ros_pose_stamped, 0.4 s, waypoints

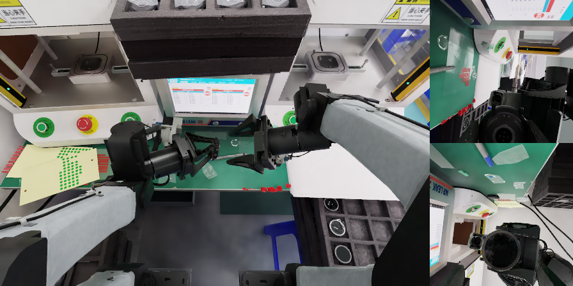R 281 -36 145, 10 87 -48, -99 6 -9, 69. L 286 12 132, 43 -87 -22, 10 -20 98, 45. Camera 55 4 548, 51 0 -86, 1 -100 0
right_pose: {position: {x: 0.2806, y: -0.0364, z: 0.1452}, orientation: {x: -0.606, y: 0.609, z: 0.321, w: 0.398}}
right_gripper: {position: 0.0688}
left_pose: {position: {x: 0.2860, y: 0.0118, z: 0.1315}, orientation: {x: 0.760, y: 0.178, z: 0.143, w: 0.609}}
left_gripper: {position: 0.0454}

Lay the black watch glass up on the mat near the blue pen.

right_pose: {position: {x: 0.2805, y: -0.0361, z: 0.1455}, orientation: {x: -0.606, y: 0.609, z: 0.321, w: 0.398}}
right_gripper: {position: 0.0685}
left_pose: {position: {x: 0.2878, y: 0.0124, z: 0.1364}, orientation: {x: 0.759, y: 0.173, z: 0.156, w: 0.607}}
left_gripper: {position: 0.0385}
